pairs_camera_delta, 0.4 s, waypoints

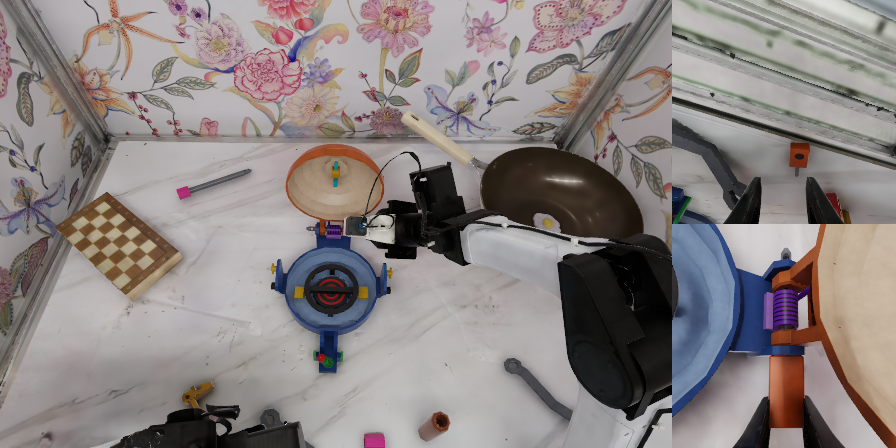R 71 14 773, -57 4 82, 4 -100 7, 24. L -128 333 562, 1 44 90, -94 30 -14, 33. Camera 696, 1 -58 -81

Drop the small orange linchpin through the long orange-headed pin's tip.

R: position x=+0 y=+0 z=+0 rotation rx=+0.0 ry=+0.8 rz=+0.0 grip=-24 | L: position x=-3 y=+11 z=+17 rotation rx=-0.1 ry=-0.8 rz=+1.2 grip=+1
